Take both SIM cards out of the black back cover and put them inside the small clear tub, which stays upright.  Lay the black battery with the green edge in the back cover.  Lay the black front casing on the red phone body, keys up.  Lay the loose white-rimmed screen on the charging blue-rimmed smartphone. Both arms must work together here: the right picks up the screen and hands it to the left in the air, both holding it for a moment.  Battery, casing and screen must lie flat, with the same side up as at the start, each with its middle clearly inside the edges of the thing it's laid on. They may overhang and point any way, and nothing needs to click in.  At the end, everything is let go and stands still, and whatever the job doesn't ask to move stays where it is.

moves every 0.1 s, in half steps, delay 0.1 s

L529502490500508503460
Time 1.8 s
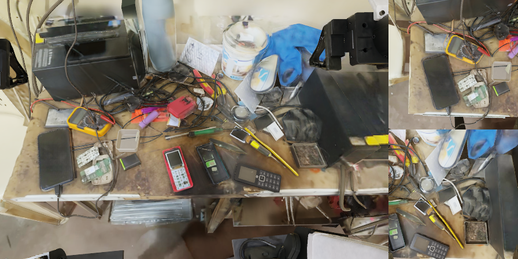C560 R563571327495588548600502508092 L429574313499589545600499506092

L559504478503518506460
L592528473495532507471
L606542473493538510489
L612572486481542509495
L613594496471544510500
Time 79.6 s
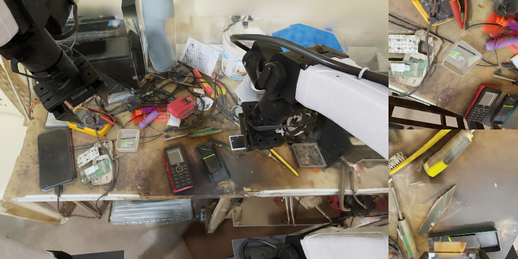C560 R534625319489599506514508401035 L458605323520598506571481568056

R350432597511506539500 L672440551486374453500
R353434591510506537500 L648452543483386458500
R355434590508506539500 L626466539483396464500
R379448573506506533500 L580520522480422478500
R401464558504504528500 L545566508476446489500
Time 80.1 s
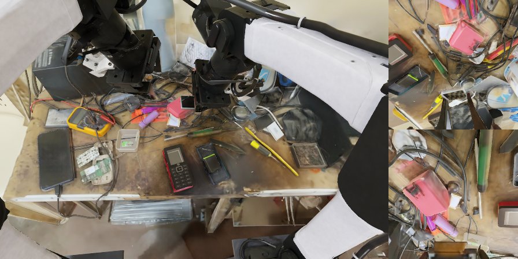C560 R505616339468594515511519402035 L488596334533592522510473596056

R451514521497504514500 L508580506478468496500
R489556494490504501500 L490580509482482498500
R506548483489504497500 L491548508490492498500
R505530485492502497500 L491526502493494498500
R499502496 L497514497494496500500
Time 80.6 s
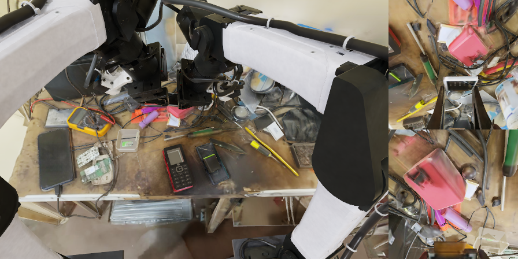C560 R498622342464592513507517402035 L490606337533592521492480598056

R497496500 L500514497
R499494499 L500514497
R499494499 L500514497
R499494499 L500512497
R499494499 L500508497
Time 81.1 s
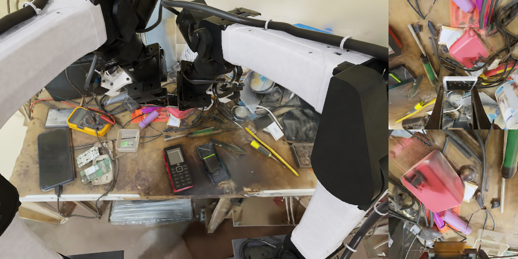C560 R497623342464592513507517402035 L489607337532592520491482598056

R499494499
R500494500
R500494500
R500494500
R500494500
R499494501 L501518507
R499494501 L502536514
R499494501 L501554516
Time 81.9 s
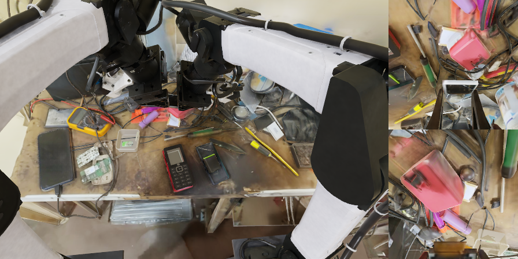C560 R497623342464592513507517402035 L490609338533592521490482598056

R499494501 L502560514
R499494501 L501552513
R499494501 L501542510
R499494501 L500524506
R499494501 L499510501
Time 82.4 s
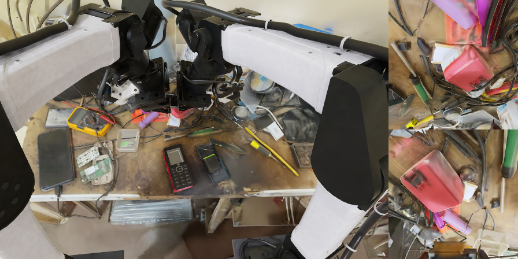C560 R497623342464592513507517402035 L490620341533592520490483598056

R499494501
R499494501
R499494501
R499496501
R499496501
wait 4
L500498500500502500495
L500498500500502500495
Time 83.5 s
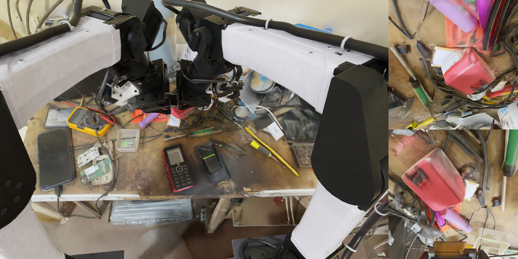C560 R497622342463592513507517402035 L490621341533593519490483598055

L501498501500500500494
L501498501500500500494
L501498501500500500494
L501498501500500500494
L501498501500500500494
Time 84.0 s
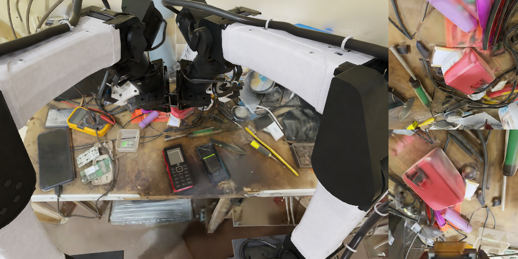C560 R497622342463592513507517402035 L490621341533593519491483598044

L501498501500500500494
L501498501500500500494
L501496501501500499494
L501496501501500499494
L501496501501500499495
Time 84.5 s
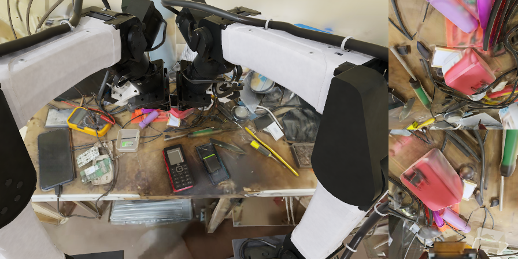C560 R497622342463592513507516402035 L490621341533593519491483598035

L501496501501500499495
L501496501501500499507
hold
hold
hold
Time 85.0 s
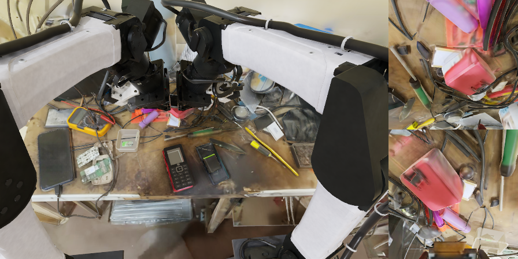C560 R497622342463592513507516402035 L490621341533593519491483598035

hold
R501500501500500500521
R501500501500500500521
R501500501500500500511
hold
hold
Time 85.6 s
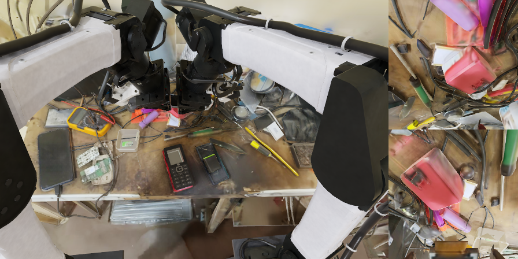C560 R497622342463592513507517402055 L490621341534592519491483598035

hold
R497480508506500503500
R492458515511500506500
R512424513512500508500
R535400506510500507500
R540408496508494503500 L470478479
R534428493508486500500 L442458458504500502500
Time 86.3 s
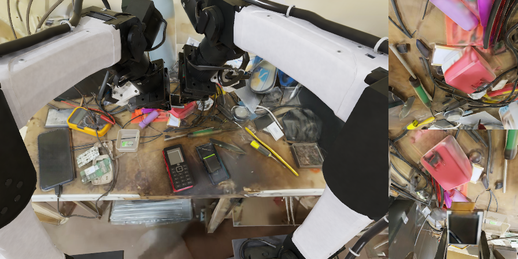C560 R499609343460590518505522402055 L490621342534592519491483598035

R511486476505456487536 L401458434503500500500
R497532467501430475536 L379470421501500499500
R497542467505412471517 L365504423496498496500
R498542472510404469500 L366526428490498493500
R507536472513402469500 L368538431486496488500
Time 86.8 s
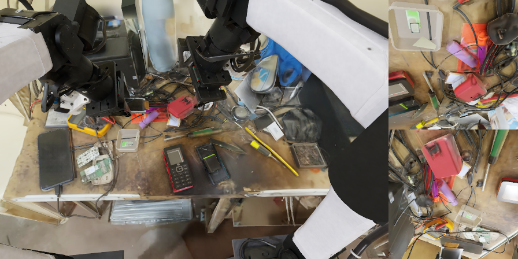C560 R502603337464593509536523410091 L465615331532592524482481597035

R511530474514400471500 L373538432486498485500
R514532477514398468500 L368534450491498484500
R515534478514398468500 L363530469495500486500
R526534466513398467500 L367536467494500484500
R536530453511398465500 L370536465494500484500
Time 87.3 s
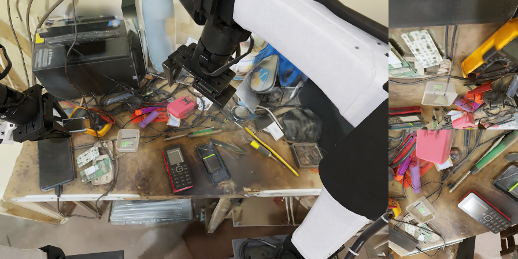C560 R502604330475597500583521448091 L432621321536591520468492594035

R536528456511400465500 L408552462495504488500
R536524459511400465500 L444574462493508493500
R529518473510416472500 L485582475495510491500
R528518480508432476500 L508588479493508490500
R519534494502458479500 L515574484495506491500
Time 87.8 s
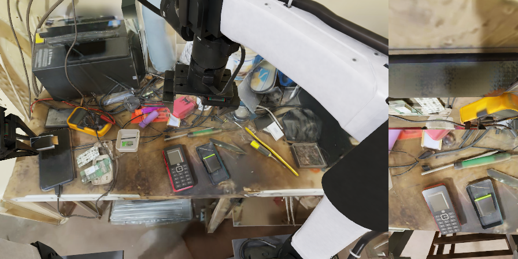C560 R505605323491600499600509503091 L414632315540590519465496593035

R510548505498478483500 L518560484493504490500
R508544503495490486500 L516540485493504490500
R508542503493494487500 L518528487493502490500
R508542500492496486500 L516520488495502491500
R508542500492496486500 L516518488495502491500
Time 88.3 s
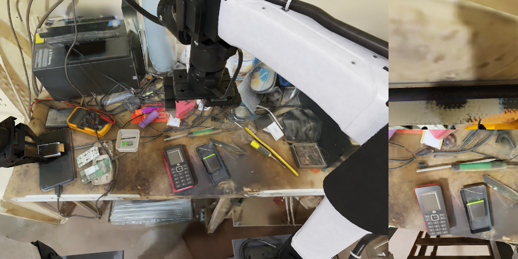C560 R505606323494600500599506514091 L415639315541590518466497594035

R508540500493496487500 L516518488495502491500
R509538498492496488500 L516518488493502493500
R507532496493496490500 L512514489495500494500
R504520499496498493500 L509508495
R503508500 L506502497
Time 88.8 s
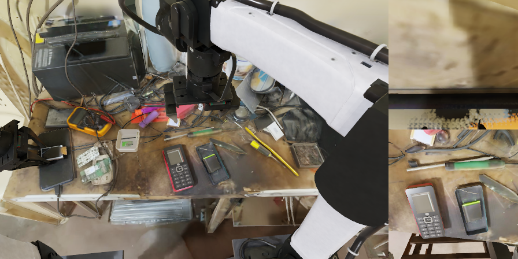C560 R506611323499600497599501515091 L416641313543589516467500594035

L503502500
hold
hold
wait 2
L491486511506500503515
L482472522511500509515
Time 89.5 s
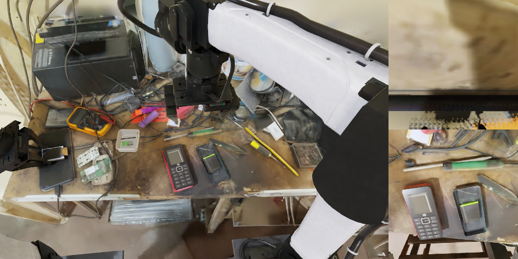C560 R506611323500600497599500515091 L416641313544589515467500594038

L483438523512500510509
L483402523514500512500
L489380524511502517500
L498378524510502523500
L498382515501502537540
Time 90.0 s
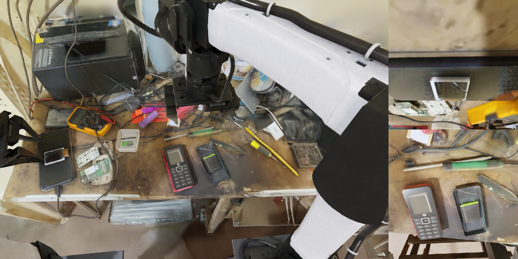C560 R506611323500600497599500515091 L416631314543589516467499594050

L495380507496498549540
L486394505496494552521
L480412502498492548500
L473472492490492528500
L472520485487492512500
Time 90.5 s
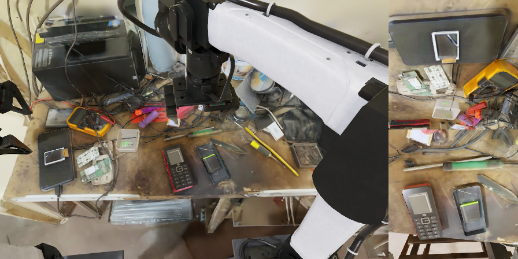C560 R506611323500600497599500515091 L419614315525596512470496595091

L477522486490494507500
L485518487491496502500
L483504491496496504500
L485500492497496506500
L486500494497496506500
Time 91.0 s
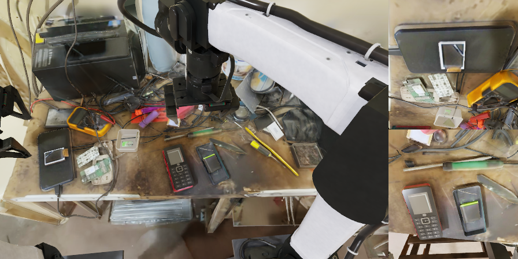C560 R506611323500600497599500515091 L418617314524597508469499595091

L486500494497498506500
L489500494498498504500
L492500497
L496498498
hold
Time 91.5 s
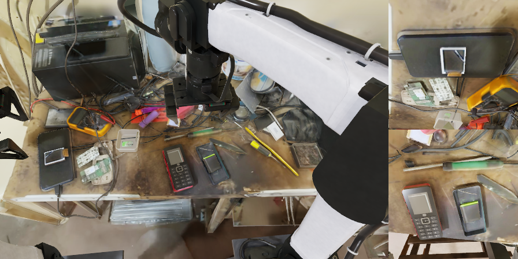C560 R506611323500600497599500515091 L416617313522597508468500595091

hold
hold
hold
hold
hold
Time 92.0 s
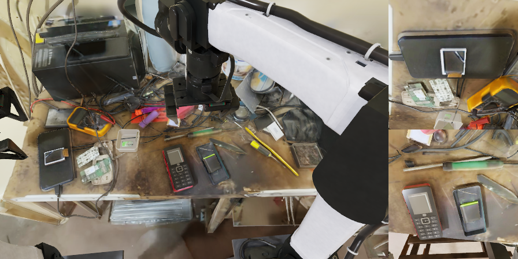C560 R506611323500600497599500515091 L416617313522597507468500595091

hold
hold
hold
hold
hold
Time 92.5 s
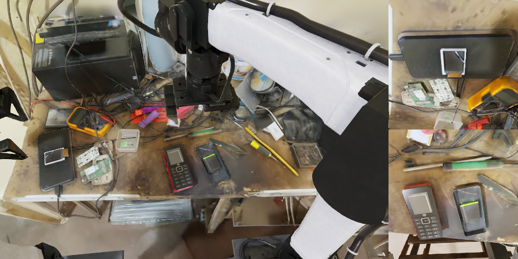C560 R506611323500600497599500515091 L416617313522597507468500595091

hold
hold
hold
hold
hold
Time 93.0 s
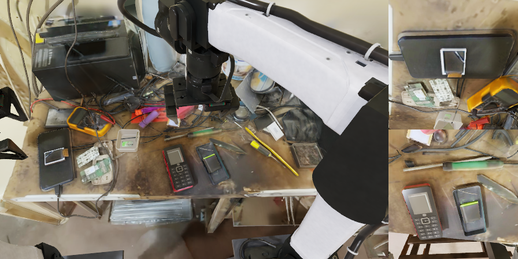C560 R506611323500600497599500515091 L416617313522597507468500595091

done
